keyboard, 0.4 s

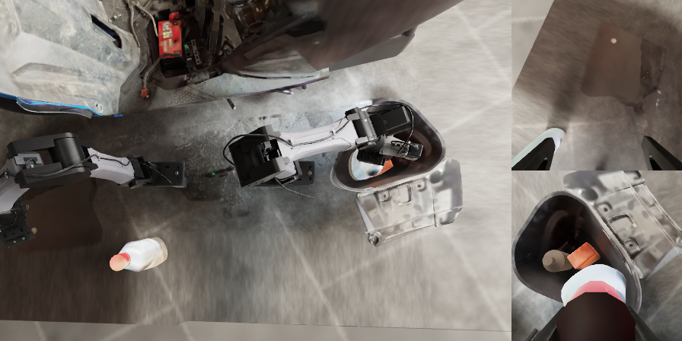R 286 921 166, 48 87 -14, -30 1 -95, 49. L -764 920 -35, -40 90 -18, -41 0 91, 84. Camera 1362, -7 99 13, 100 7 0

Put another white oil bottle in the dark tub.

R> a5 f56 j1 x43
